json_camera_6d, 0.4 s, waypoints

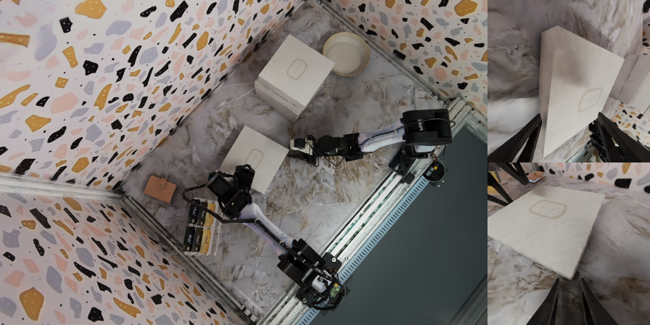R 185 -42 1165, -84 5 54, 8 -98 21, 31. L 5 51 1105, 20 -41 89, 22 -87 -45, 79. Camera 1164, 0 -16 -99
{"right": {"position": [0.185, -0.042, 1.165], "rotation": [-0.542, -0.215, -0.812, 0.076, -0.975, 0.208], "gripper": 0.031}, "left": {"position": [0.005, 0.051, 1.105], "rotation": [-0.955, -0.286, 0.083, 0.220, -0.866, -0.449], "gripper": 0.079}}

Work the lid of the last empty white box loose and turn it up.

{"right": {"position": [0.185, -0.042, 1.165], "rotation": [-0.542, -0.215, -0.812, 0.076, -0.975, 0.208], "gripper": 0.030}, "left": {"position": [0.001, 0.054, 1.120], "rotation": [-0.961, -0.269, 0.060, 0.220, -0.879, -0.423], "gripper": 0.080}}
